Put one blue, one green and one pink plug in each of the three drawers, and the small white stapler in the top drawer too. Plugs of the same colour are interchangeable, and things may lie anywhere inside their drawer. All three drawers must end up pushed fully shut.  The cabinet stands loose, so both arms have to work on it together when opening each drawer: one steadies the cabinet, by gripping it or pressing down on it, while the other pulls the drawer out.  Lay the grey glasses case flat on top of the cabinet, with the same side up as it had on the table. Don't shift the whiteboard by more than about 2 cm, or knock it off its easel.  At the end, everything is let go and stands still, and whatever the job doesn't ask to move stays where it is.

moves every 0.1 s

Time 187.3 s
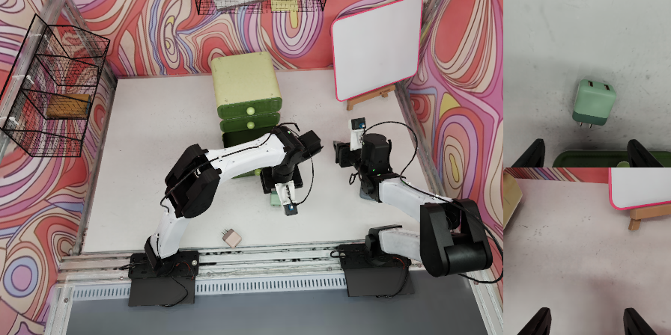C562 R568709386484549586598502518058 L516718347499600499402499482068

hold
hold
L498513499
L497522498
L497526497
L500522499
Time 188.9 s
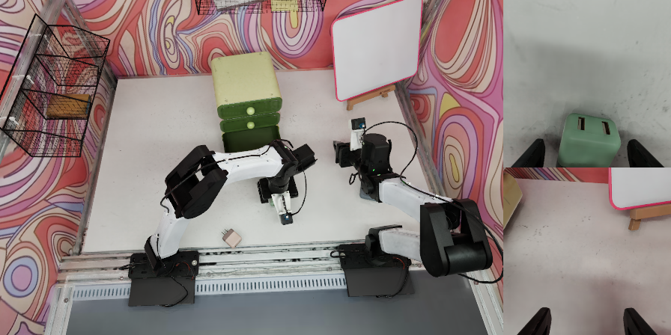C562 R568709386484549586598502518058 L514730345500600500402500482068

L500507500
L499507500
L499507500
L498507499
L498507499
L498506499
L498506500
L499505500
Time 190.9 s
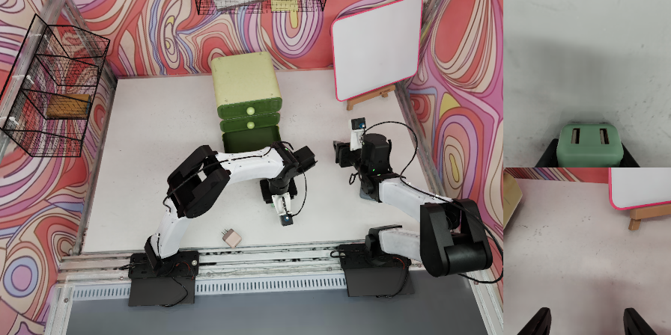C562 R568709386484549586598502518058 L514732344499600499402499482041

L499498501
L499498501
L499498501
L499498501
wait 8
L501481502500498499490
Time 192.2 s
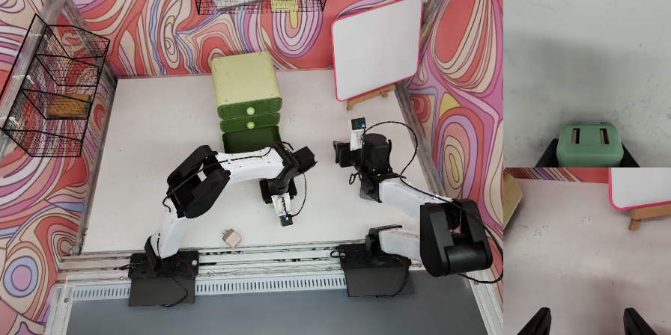C562 R568709386484549586598502518058 L514732344498600500402498482041

L502464503500496498490
L503453509501488496490
L506449514503482493490
L502457517503476493490
L499465519502473494490
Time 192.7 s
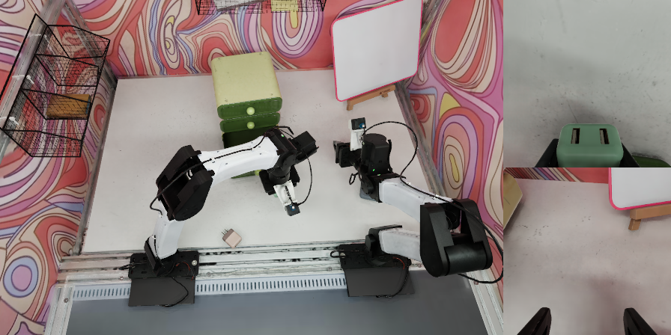C562 R568709386484549586598502518058 L516718347504600504405505469041

L499471521501472494490
L501473523502472493490
L502473526503472492490
L503474528504471492490
L504476531504471491490
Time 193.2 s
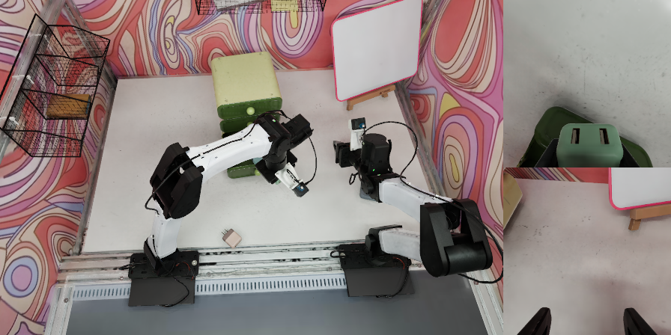C562 R568709386484549586598502518058 L515708356509599509423513437041

L504479533504471491490
L503483534504471491490
L503485536505471491490
L504490537504471491490
L505493539505471490490
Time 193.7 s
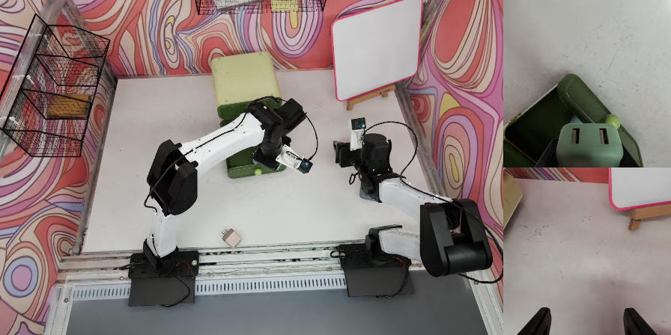C562 R568709386484549586598502518058 L513703365512598517451520416041

L507497541505471490490
L508503541505471490490
L509509541505471491490
L509515541505471491490
L509521541505471491490
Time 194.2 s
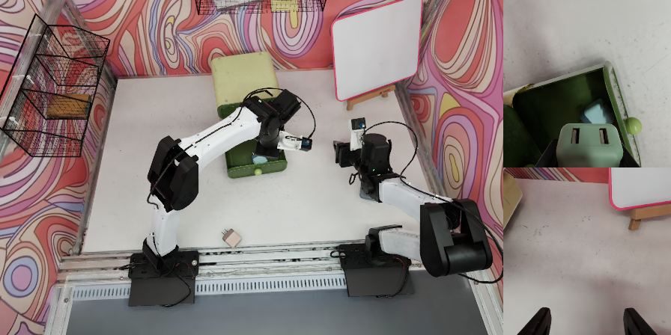C562 R568709386484549586598502518058 L512704376513596525484527405041

L508525541505471490490
L506531539505473491490
L504535536504476492490
L503536532503480494490
L505526526503486495490
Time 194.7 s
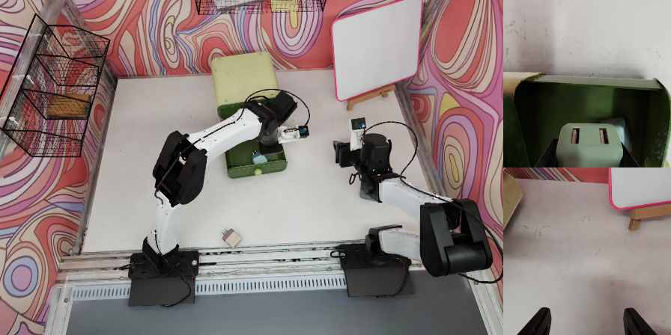C562 R568709386484549586598502518058 L511713385512594531513530405041

L506523521503492496490
L507522517503495497490
L506524515502497498490
L505525515502498499490
L504524514
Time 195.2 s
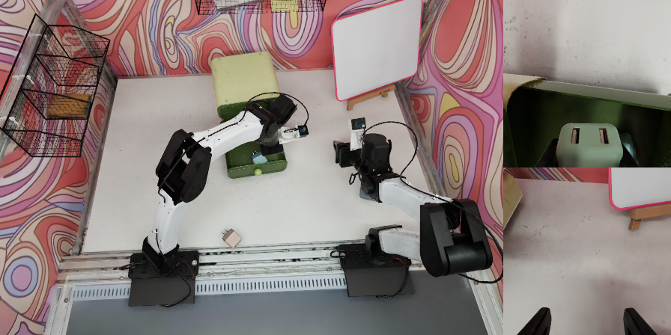C562 R568709386484549586598502518058 L512716387513594533517530406041

L504522514
L504522514
L504522514
L503521513
L502518512
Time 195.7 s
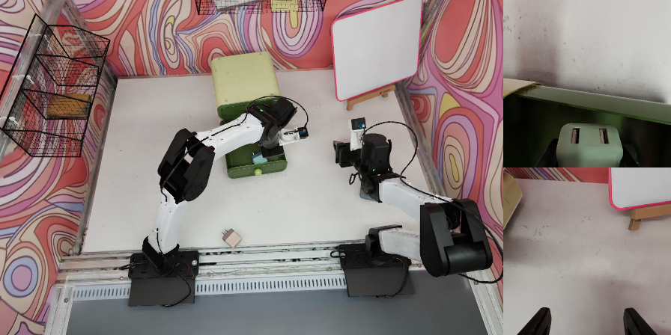C562 R568709386484549586598502518058 L513720387513593533518531407041

L502515512
L502513511
L502513511
L502513511
L501512509
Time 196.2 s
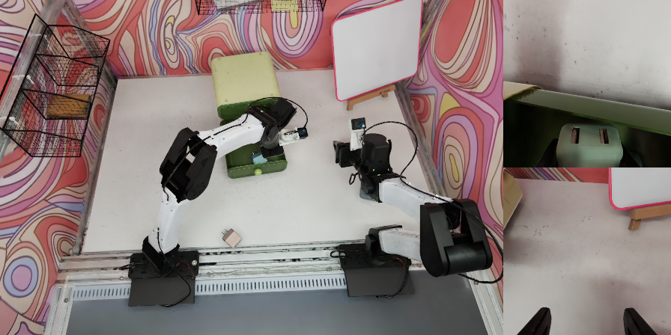C562 R568709386484549586598502518058 L513723389513593533518531407041

L501506507
L502499504
L502497502
L501498501
L501498500
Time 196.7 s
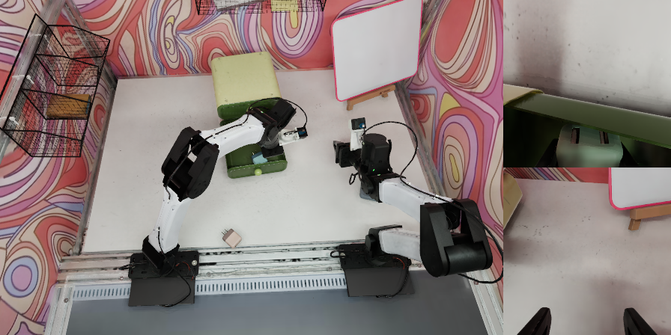C562 R568709386484549586598502518058 L513724390513593535519532407041

hold
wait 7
L500499500500500500514
L500499500500500500511
L500499500500500500508
hold
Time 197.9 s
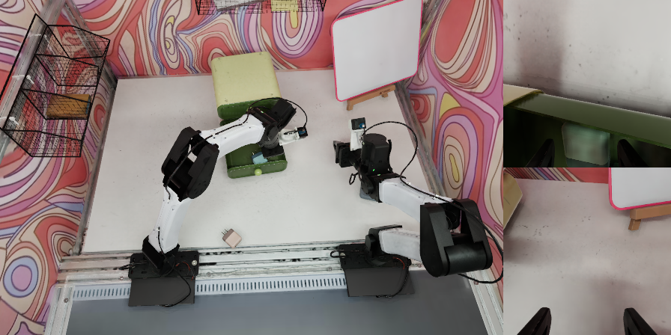C562 R568709386484549586598502518058 L513724390513593535519532407051

hold
hold
L500485499
L500470499
L498457489499503499500
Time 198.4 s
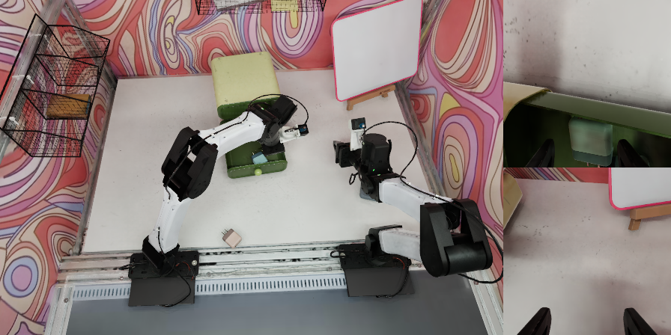C562 R568709386484549586598502518058 L513721391513593535519532407051

L493451477497507499500
L483453459494513499500
L477452449492518497500
L474467445491520496500
L474483445489521497500
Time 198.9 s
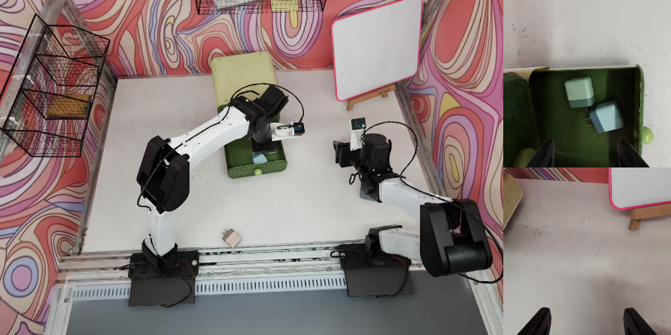C562 R568709386484549586598502518058 L508703380520593530508529405051

L477497453489519498500
L476503456489518498506
L476504456489518497506
L477501457490517496500
L478500457491518494505
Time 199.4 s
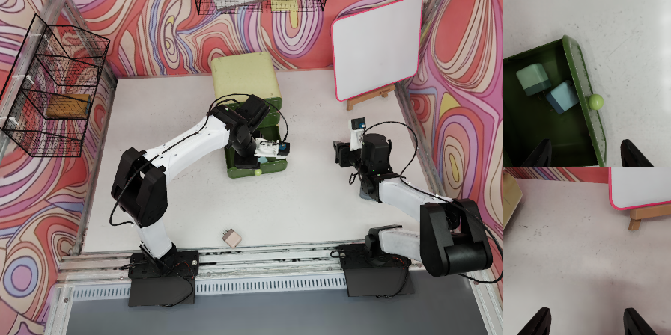C562 R568709386484549586598502518058 L498702363526595514486518403058

L477503455490518494505
L477505456490518495500
L478506455490518494500
L478507453490518494500
L477508453490518494500
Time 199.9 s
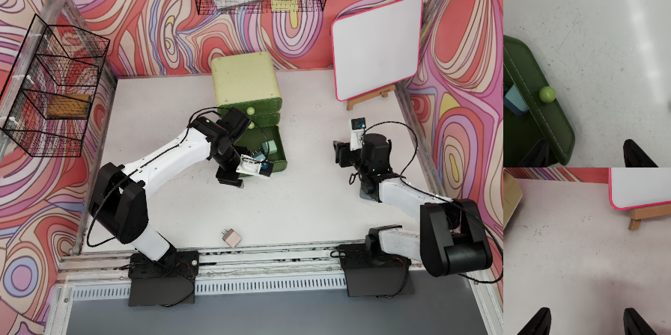C562 R568709386484549586598502518058 L489704349532595499468510406061

L478508452489518494500
L478509452489518494500
L478510451489518494500
L478512450489518494500
L479513450489517493500
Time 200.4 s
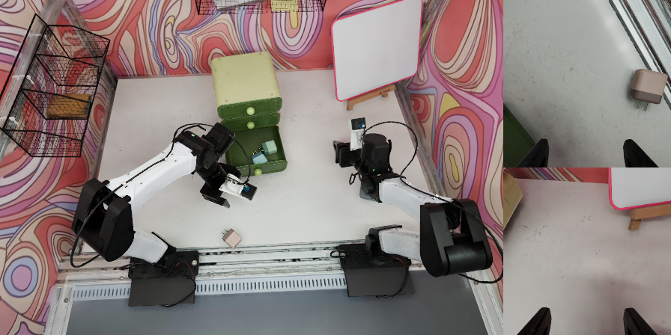C562 R568709386484549586598502518058 L481708335535592485450505414061

L481513452489516494500
L486509461490512494500
L492510468492509495500
L496512472493507495500
L498513473493506496500
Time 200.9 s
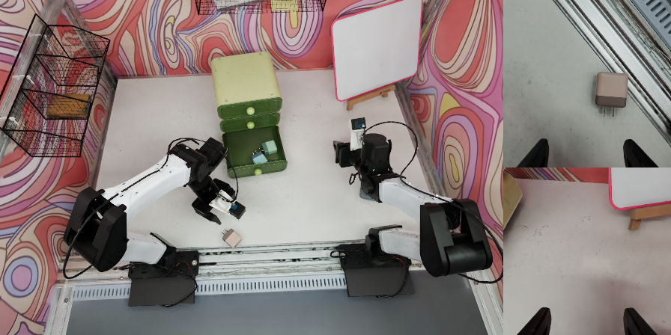C562 R568709386484549586598502518058 L477713324535590475440501420061

L500511477494505496500
L502509480495504496500
L502508481495503496500
L501507482495503496500
L501507482495503496500
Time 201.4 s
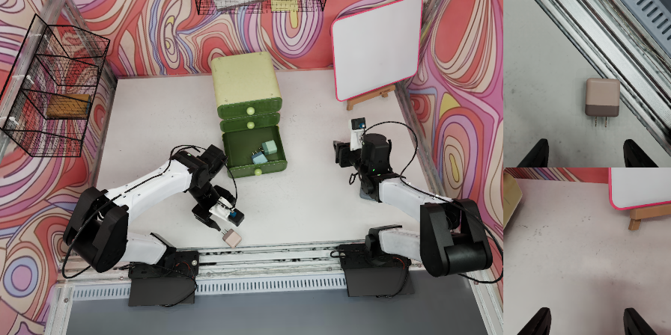C562 R568709386484549586598502518058 L476717321535589472437500422061

L501506482495503496500
L501505482496503497500
L501503484496502497500
L501502486496502497500
L500501487495501498500
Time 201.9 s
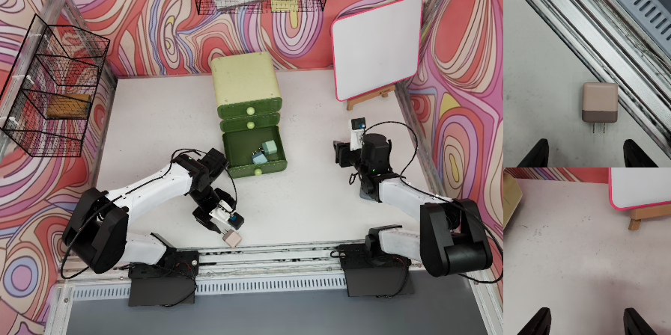C562 R568709386484549586598502518058 L477718320536589472436502423061

L500501487495501498500
L499501487495501498500
L499501487495501498500
L499500488496501498500
L500499492497501499500
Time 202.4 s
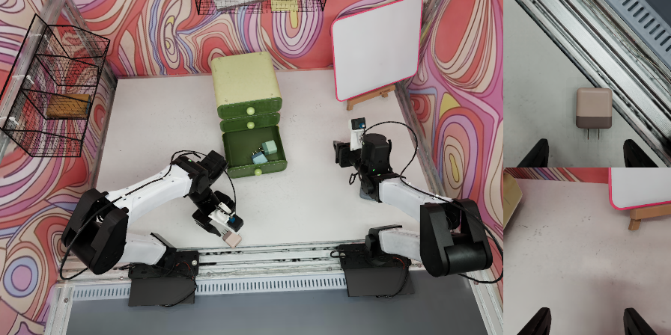C562 R568709386484549586598502518058 L477718318537588469435501424061

L500499495
L499500497
L499501498
L498501499
hold
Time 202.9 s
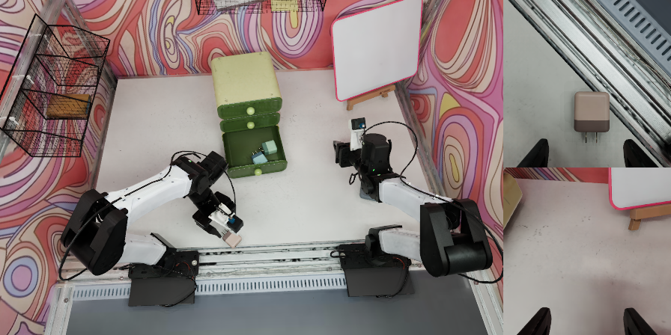C562 R568709386484549586598502518058 L477718317538587468435500424061

hold
hold
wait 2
L502511496
L505518493
L507523492
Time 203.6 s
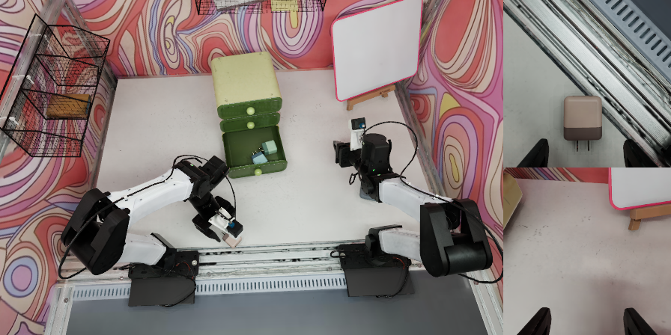C562 R568709386484549586598502518058 L477722313535587465433497425061

L510520497
L511516501502498498500
L511512503503498498500
L509508504502498498500
L508507504502498498500
